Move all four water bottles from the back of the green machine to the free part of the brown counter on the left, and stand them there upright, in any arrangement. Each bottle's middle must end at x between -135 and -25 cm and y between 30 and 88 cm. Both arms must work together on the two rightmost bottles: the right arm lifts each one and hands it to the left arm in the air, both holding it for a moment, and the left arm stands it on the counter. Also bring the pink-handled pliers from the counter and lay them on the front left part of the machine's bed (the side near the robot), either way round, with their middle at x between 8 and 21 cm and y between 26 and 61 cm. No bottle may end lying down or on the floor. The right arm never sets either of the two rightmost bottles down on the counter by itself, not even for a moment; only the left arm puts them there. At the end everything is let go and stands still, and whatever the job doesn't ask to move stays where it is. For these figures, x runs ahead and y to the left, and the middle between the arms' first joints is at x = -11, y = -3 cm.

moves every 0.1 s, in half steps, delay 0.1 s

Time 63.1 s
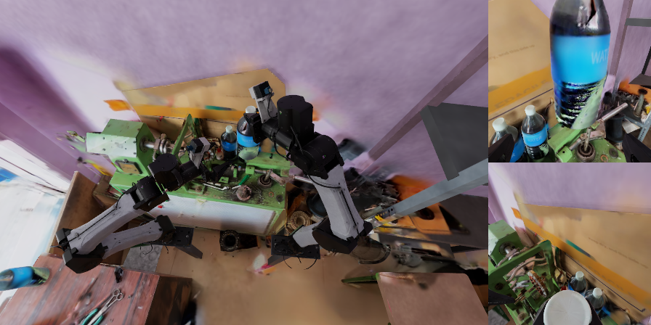C559 R509610358445531577581500558027 L488642344579509561561499421093

R458500527504492505490
R462498526504492505490
R471490521506494507490
R483478513509498510490
R493468506511500509490
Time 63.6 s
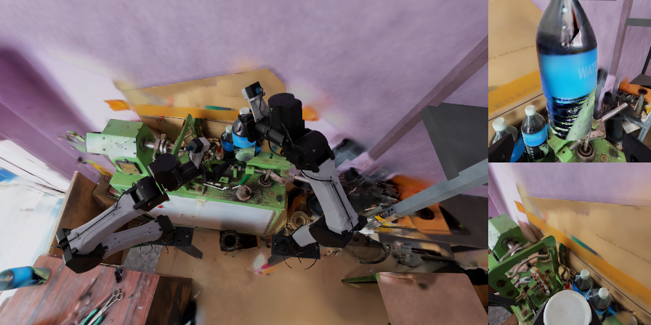C559 R505614361442535574579501561027 L488642344579509561561499421093

R497470505511500509490
R499476504509500508490
R501478502508500506490
R501480504508502506490
R501480504508502506490
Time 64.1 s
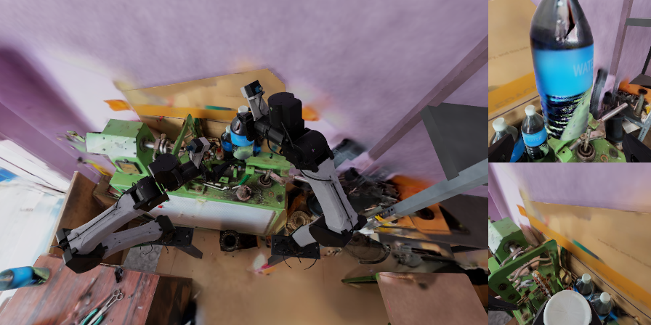C559 R504613361441533574579501562027 L488642344579509561561499421093

R501480504508502506490
R502476501508502506490
R502472499509500508490
R502472499509500508490
R502472499509500508490
R502472499510500507490
R500474500508500506490
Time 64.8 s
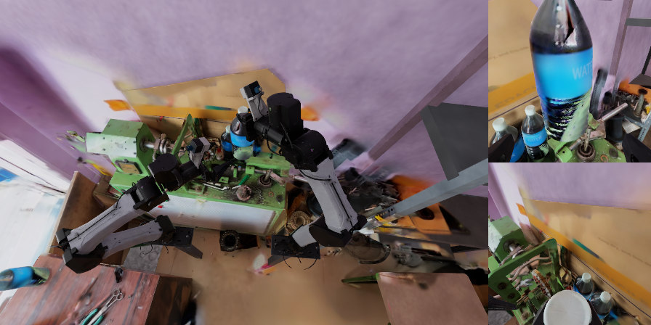C559 R504614361441534574579501562027 L488642344579509561561499421093

R499476502508500506490
R497480505508500506490
R495480505508500506490
R495480505508500506490
R495480505508500506490 L522506519
R495482505507500504490 L544512539
R495482505505500505490 L564518557
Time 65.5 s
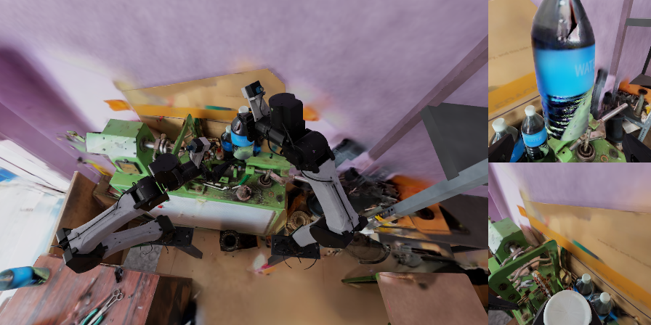C559 R504613361441533574579501562027 L490642345579509561561499421093

R495482505505500505490 L550512544
R497482505506500507490 L545498541505500495500
R495482505505500505490 L547480541508500491500
R495482505505500505490 L544474537509500489500
R495482505507500504490 L542486538507500494500
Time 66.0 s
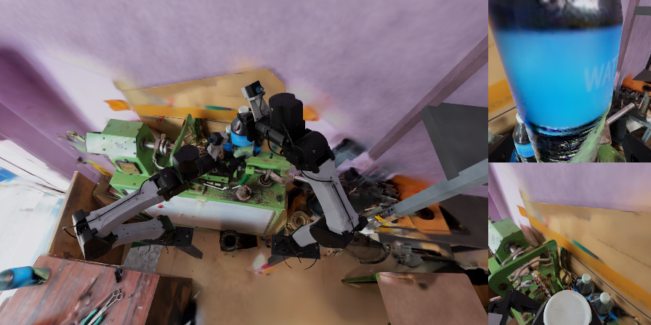C559 R504613361441533574579501562027 L502648355579513560561499421093

R497482505507500504490 L534488532505500495500
R497482505505500505490 L530482527507500494500
R497482505506500507490 L526486524505500495500
R495482505505500505490 L517490516505500495500
R495484505505500505490 L514492513
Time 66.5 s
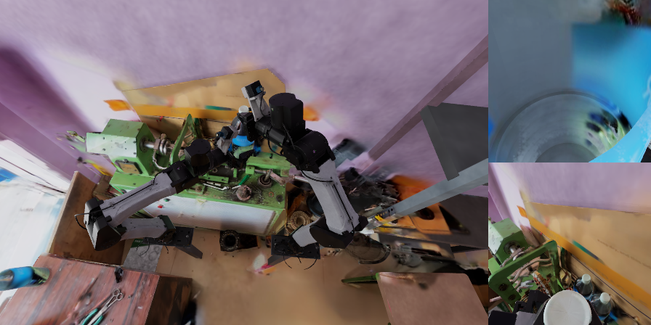C559 R504612361441532574579501562027 L508647360579511561561499421093

R495484505505500505490 L509496510501500498460
R495488505505500505490 L507500509500500500460
R493488506505500505490 L506504507500500500460
R493488506505500505490 L505504503500502500460
R493488506505500505490 L505504503500502500460
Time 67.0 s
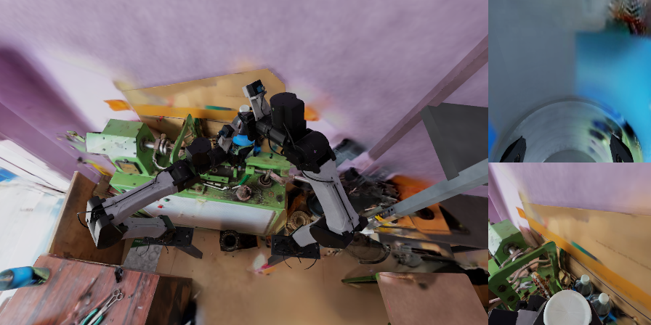C559 R505612361442532575579501561027 L508646360579509561561499421072

R493488506505500503490 L505504503500500500460
R493488506505500505490 L505502503
R493488506505500505490 L505502503
R493488504505500505490 L502500501
R493488504505498505490 L502498501
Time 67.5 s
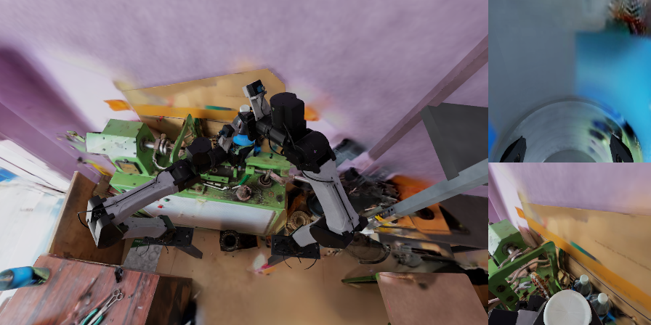C559 R505612361442532575579500561027 L509646361579509561561499421072

R493488504505498505490 L501498502500500500490
R493488504505498505490 L501496502
R491488505505498505490 L500494500
R492488502505498505490 L500494500501500498490
R492488502504498505490 L500492500
R492488502504498505490 L500490500
R494488502504498505490 L500488500
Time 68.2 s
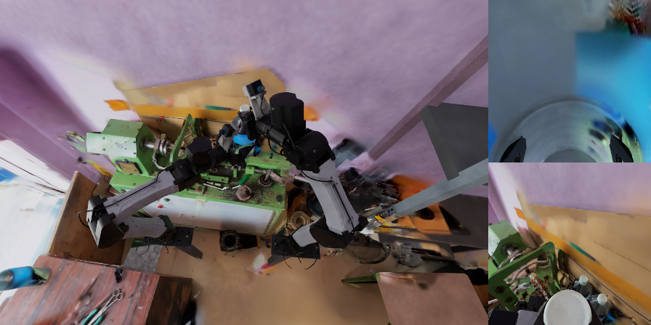C559 R505612361442531576580500561027 L509646361579509561561499421072

R494488502504498505490 L500488500
R494488502504498505536 L499488498
R494486500504498505536 L499488498
R496492499503498503529 L499486498
R507540502486504487500 L497444497514500484490
R506576513475506478500 L494392493527500470490
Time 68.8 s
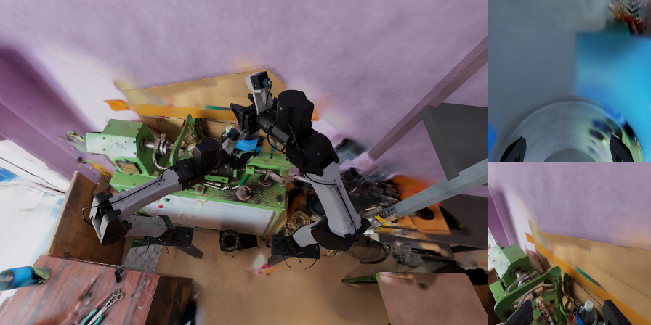C559 R504599360437512576577502564062 L509662362576530558561498421072

R503590518472506475500 L495368495533500462490
R502592516472506475500 L496368495533500462490
R523580487474504476500 L499376496531500462490
R544562458477504479500 L504394501528500467490
R543548454480502483500 L507420504522500475490
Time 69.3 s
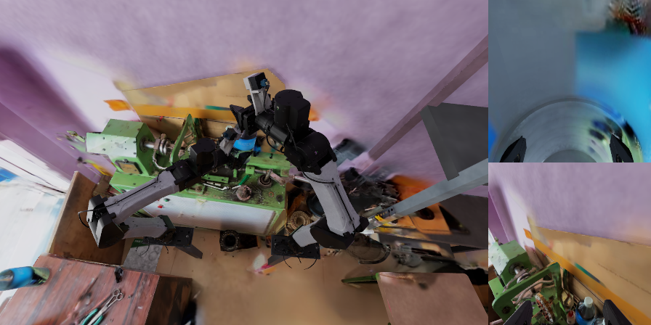C559 R503605361438520576578502563062 L508652360578518560561499421072

R556526434486502487500 L507444504515500481490
R563518424488502489500 L505458505511500487490
R570520416488502489500 L505468505509500489490
R555526437488502489500 L505476505506500492490
R563548459486512487508 L489468499505498495490
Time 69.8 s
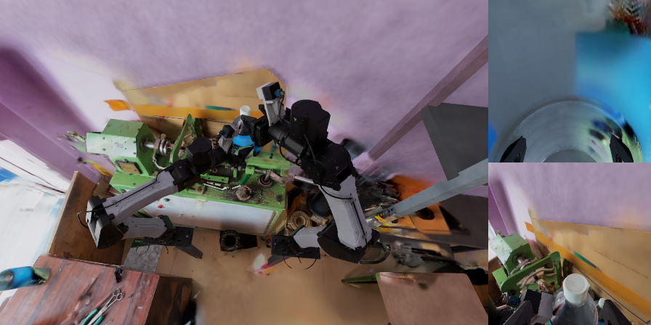C559 R513601349438519576578501563062 L508647361579510560561499421072

R572574482481522485508 L475460493503496497490
R560580493479522485500 L475464493
R567572493482524487508 L456454485502492499490
R570566490485524490508 L441446482501490502490
R570564488485524490505 L438450480499490502490
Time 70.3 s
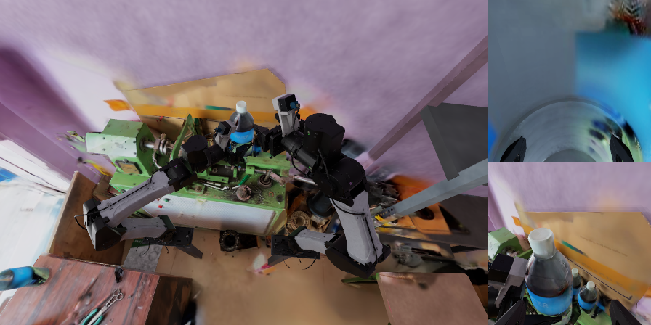C559 R523608347449524582585501553077 L505639359578507562562499421072

R571560486487524491509 L434448479499490502490
R569556487488524493508 L432454482495488505490
R568560489486524494500 L434468488494488508490
R568558491486526494508 L434474488491488511490
R568558489488526493508 L434478488489488512490
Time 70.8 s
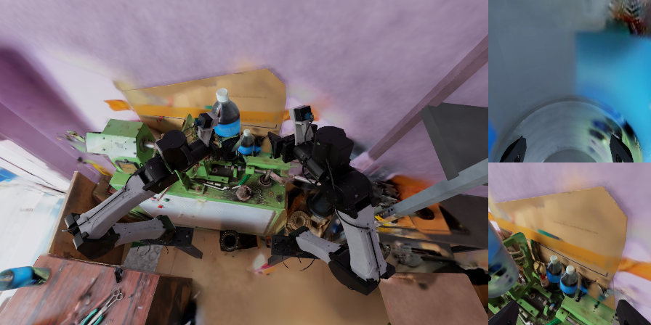C559 R536615346463527589592501539088 L493622353576502565565499424072

R566556490488524495505 L440484488489488512490
R565556488488524495500 L440484486489488512490
R563552488488522495500 L440486488489488512490
R554552487487518498500 L445492491487488512490
R536544488489510497500 L462508498487490512490
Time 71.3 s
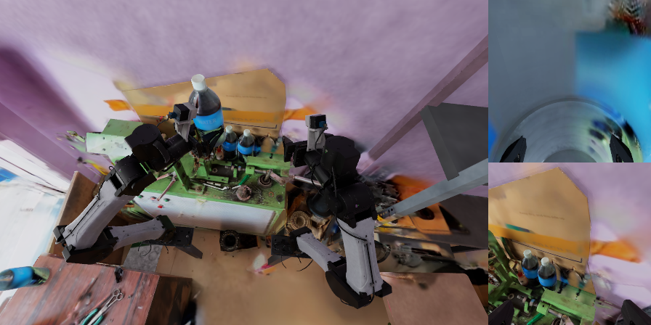C559 R550622346480529594598501520093 L481609349572502570570499428072

R527540484489506497500 L471518500487492514490
R521538486489504497500 L478528504485494515490
R521542488486506496500 L482530509485494515490
R521542486488504495500 L486528510485496513490
R515538485489502497500 L493528510487496512490
